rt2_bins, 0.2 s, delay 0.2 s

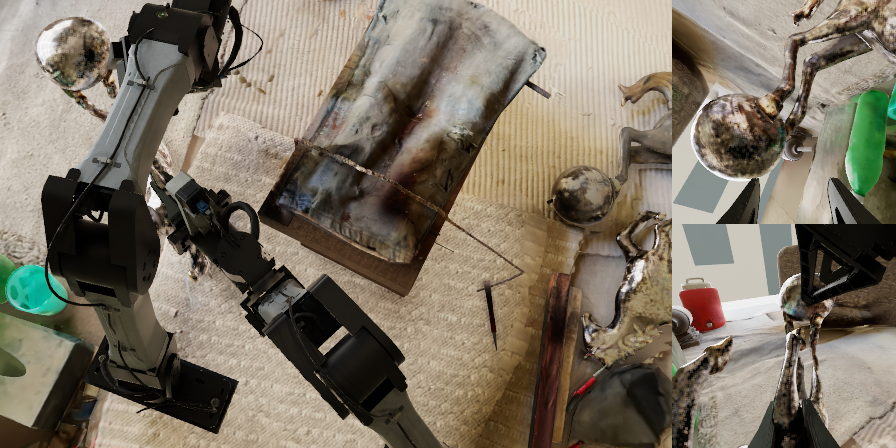R 253 304 248, 41 91 6, 91 -40 -8, 19. L 342 391 323, -8 73 -68, -83 -43 -36, 49. Camera 24 -43 1229, 25 9 -96, 35 -94 0

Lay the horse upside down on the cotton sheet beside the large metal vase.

0 128 128 128 128 128 128 255 118 137 130 117 103 135 116
